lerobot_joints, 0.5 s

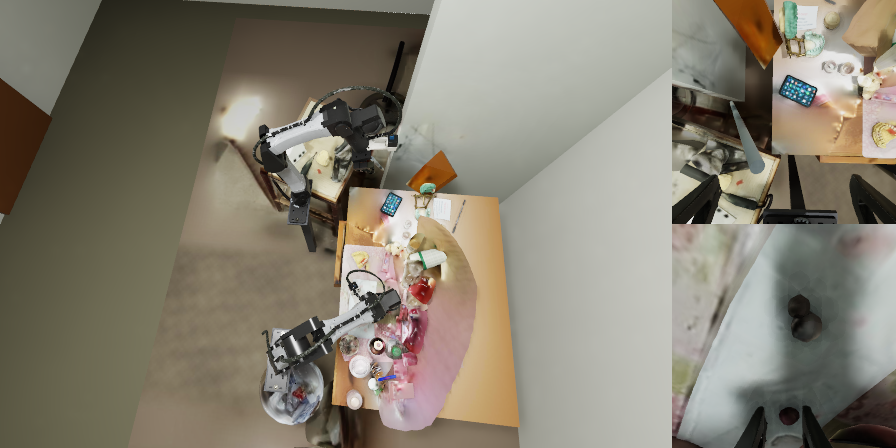R joints 32 111 74 -54 0 -90, 294 -130 19, -1 -2 -100, 85 53 -2, 27. L joints 13 76 97 -84 5 10, 268 355 299, 46 1 -89, 2 -100 0, 93. Camera 193 -210 1236, -3 33 -94, 100 8 0
{"right_j1.pos": 31.7, "right_j2.pos": 111.1, "right_j3.pos": 74.2, "right_j4.pos": -53.9, "right_j5.pos": 0.5, "right_j6.pos": -90.3, "right_grip.pos": 29, "left_j1.pos": 13.0, "left_j2.pos": 76.1, "left_j3.pos": 97.0, "left_j4.pos": -84.4, "left_j5.pos": 5.3, "left_j6.pos": 10.4, "left_grip.pos": 100}

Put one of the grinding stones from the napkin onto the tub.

{"right_j1.pos": 31.7, "right_j2.pos": 111.6, "right_j3.pos": 74.2, "right_j4.pos": -52.9, "right_j5.pos": 0.3, "right_j6.pos": -90.1, "right_grip.pos": 28, "left_j1.pos": 13.0, "left_j2.pos": 76.1, "left_j3.pos": 97.0, "left_j4.pos": -84.4, "left_j5.pos": 5.3, "left_j6.pos": 10.4, "left_grip.pos": 100}
